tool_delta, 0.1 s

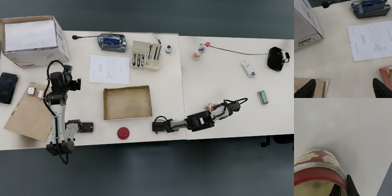R 699 1248 88, 31 95 -9, 35 -20 -92, 10. L -307 1106 284, 9 77 63, 99 1 -16, 94. Camera 1331, 13 98 15, 99 -14 0

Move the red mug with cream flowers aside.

R518466440500508498490 L500500500500500500501
